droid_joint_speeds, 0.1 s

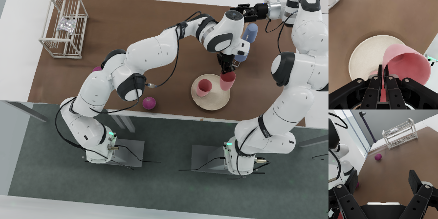R joints -12 20 -1 -100 76 76 -98, 590 -254 308, -12 99 -9, 90 8 -42, 83. L joints -55 39 -14 -64 -5 104 1, 346 -253 167, -19 -14 -97, -85 -48 23, 6. Camera -217 21 1193, 31 2 -95, 8 -100 1

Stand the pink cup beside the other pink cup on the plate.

[0.00, 0.00, 0.00, 0.00, 0.00, 0.00, 0.00, 0.06, -0.20, 0.02, 0.08, -0.12, 0.24, 0.10, 0.05, 1.00]
